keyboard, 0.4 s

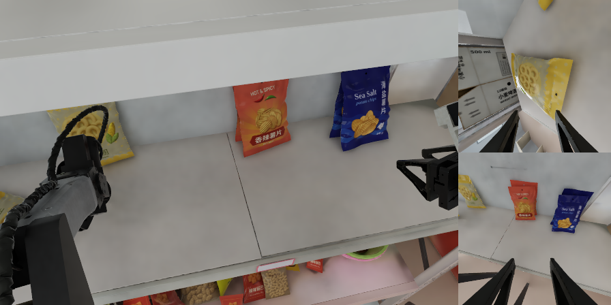R 305 403 322, -37 52 77, 90 0 43, 53. L -364 585 329, -71 68 16, 68 73 -8, 54. Camera 682, 0 76 64, 100 0 0

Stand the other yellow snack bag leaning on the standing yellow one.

L> a2 f1 s1
